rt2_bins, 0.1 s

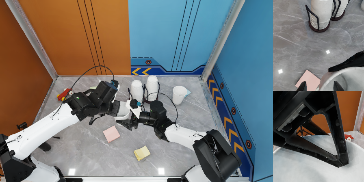R 269 17 226, 20 98 -8, 98 -20 -1, 78. L 296 43 259, 56 -27 -78, -38 -92 5, 34. Camera -129 -60 878, 64 0 -77, 0 -100 0

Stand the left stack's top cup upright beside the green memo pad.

0 128 128 128 128 128 128 1 127 128 128 129 128 127 255
